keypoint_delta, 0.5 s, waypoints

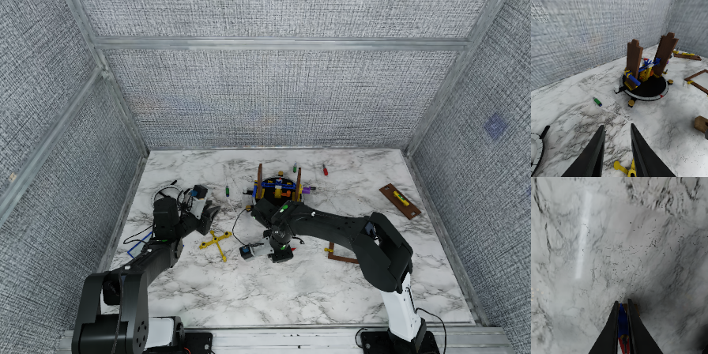R 24 853 365, -17 98 -5, -29 0 96, 11. L -165 746 485, 53 37 76, 82 0 -57, 34. Camera 885, 0 78 63, 100 0 0

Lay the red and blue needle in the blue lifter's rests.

R499425527464490592474475570 L500500500504500497496500502
